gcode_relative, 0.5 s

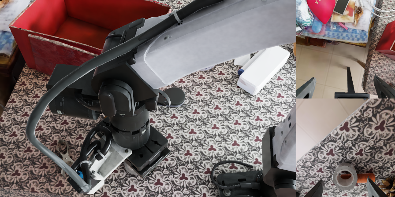R 65 -66 41, -1 -1 -100, 76 65 -1, 65. L 270 356 302, 48 1 -88, 1 -100 -1, 92. Camera -170 -71 555, 58 -5 -82, -9 -100 0

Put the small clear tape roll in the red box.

T1 G91 G1 X-0.6 Y-0.1 Z-14.8 A0.0 B0.0 C0.0 S65.0
